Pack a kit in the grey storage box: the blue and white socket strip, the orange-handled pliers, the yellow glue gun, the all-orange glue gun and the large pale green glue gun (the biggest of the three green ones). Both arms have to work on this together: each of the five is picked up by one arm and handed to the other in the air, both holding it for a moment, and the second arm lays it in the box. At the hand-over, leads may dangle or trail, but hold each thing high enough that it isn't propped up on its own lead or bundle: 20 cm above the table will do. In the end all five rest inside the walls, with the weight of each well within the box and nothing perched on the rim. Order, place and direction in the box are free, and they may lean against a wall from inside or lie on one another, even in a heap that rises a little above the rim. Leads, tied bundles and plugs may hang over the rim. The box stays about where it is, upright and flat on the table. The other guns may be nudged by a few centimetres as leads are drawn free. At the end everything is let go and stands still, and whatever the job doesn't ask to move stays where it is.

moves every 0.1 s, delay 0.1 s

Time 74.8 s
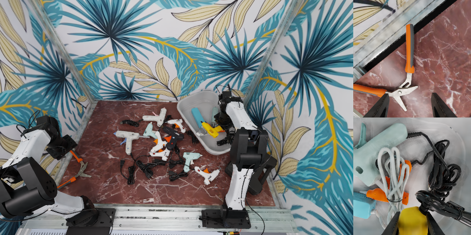C552 R572686375518597514551503414033 L366682334484597515562498579052

R514523487493504494490 L497496497499501503500
R514517486493504494490 L498496496
R513514484492503494490 L498496497
R513512483491503494490 L499497497
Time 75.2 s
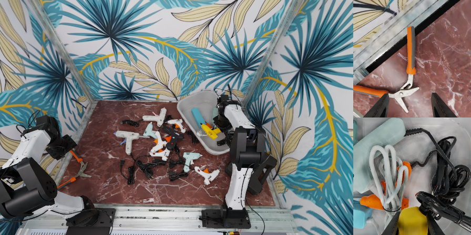C552 R573691376519597515549504413033 L365682333482597515562499578052

R513511482491503494490 L500499498
R513510482491503494490
R513510482491503494490
R513510481490503494490
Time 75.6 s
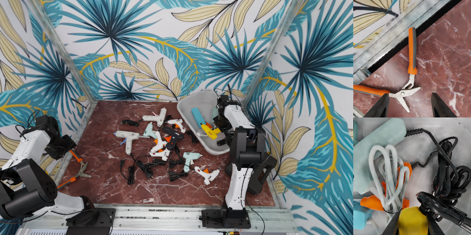C552 R573691376519597515549504413033 L365681333481597515563500578052

R512509482491503495490
R510508484492502496490
R508507486493502496490
R507505488493501497490
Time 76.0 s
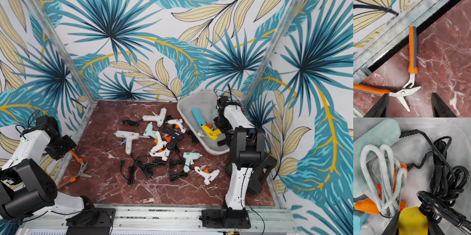C552 R574692375522597513548501412033 L365681333481597514563501578052

R506503490495501498490
R504501494
R501497499
R499496502
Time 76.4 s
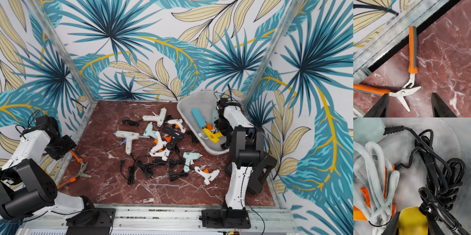C552 R576694371525597506546493412033 L365681333481597514563501578052

R497496504
R497496504
R497496504
R497496504
R497496504
R497496504
R498497504
R498497504
R498497504502499501518 L499503501502501502489
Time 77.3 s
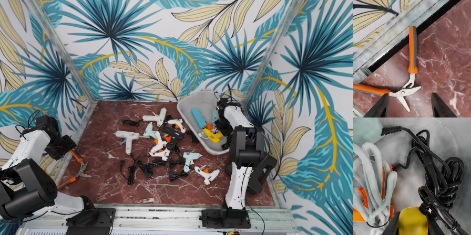C552 R576694371525597505546493412033 L365681333481597514563501578052

R498497503502499501518 L499507501504501504489
R499498502501500501516 L497518502507500509494
L496527502509500512500
R500495499 L491535506511500514500
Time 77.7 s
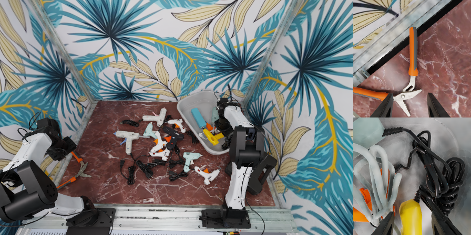C552 R576694371525597506546493412049 L365685332478596517563501578042

R500491499500500500500 L487539513512500515500
R500479496 L484537518511500513500
R500467494 L483534520510500510500
R497452484 L484528519507500507500
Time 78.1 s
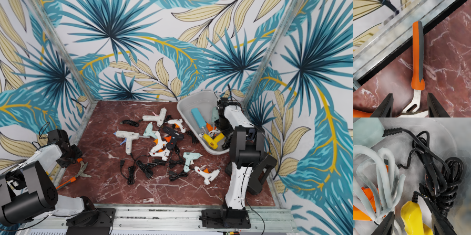C552 R576692371525597506546493412049 L364699331469592523563502578042

R495443473 L487524515506500505500
R491439457 L491516510504500504500
R490438446497500500500 L494512506503500503500
R487446444496500500500 L497509503
